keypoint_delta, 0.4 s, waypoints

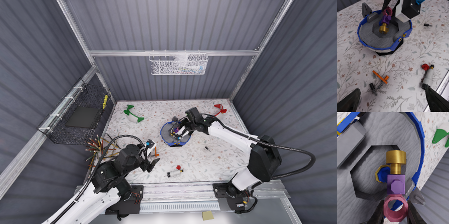R 76 660 404, -48 79 37, -60 -61 52, 31. L -92 612 215, 55 63 54, 70 0 -71, 89. Camera 792, -1 77 64, 100 1 0

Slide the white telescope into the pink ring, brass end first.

R490491508509500497516521478 L498500493499501507485500506
